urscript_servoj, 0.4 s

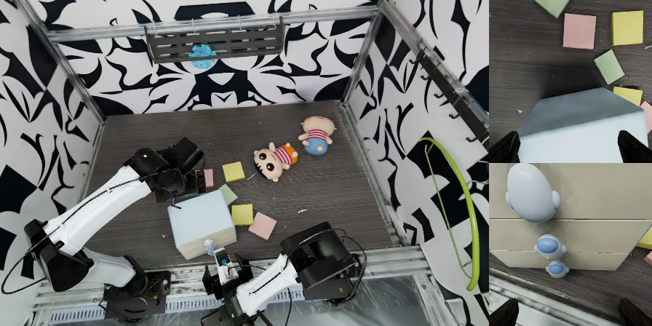R joints 112 108 58 -41 61 94, 28 31 64, 82 30 -49, 32 -95 -4, 88. L joints -47 81 81 -77 -11 -50, 216 122 206, 31 -3 -95, 8 -99 6, 88. Camera -170 -38 909, 55 -3 -83, -8 -100 -2
servoj([1.9537, 1.8881, 1.0198, -0.7218, 1.0633, 1.6455]) # right
rq_move(0) # right
servoj([-0.8256, 1.4200, 1.4083, -1.3367, -0.1984, -0.8810]) # left
rq_move(0) # left

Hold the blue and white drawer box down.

servoj([1.9481, 2.0286, 1.1590, -0.8371, 1.1398, 1.7348]) # right
servoj([-0.8945, 1.4816, 1.4992, -1.4778, -0.1591, -0.9754]) # left
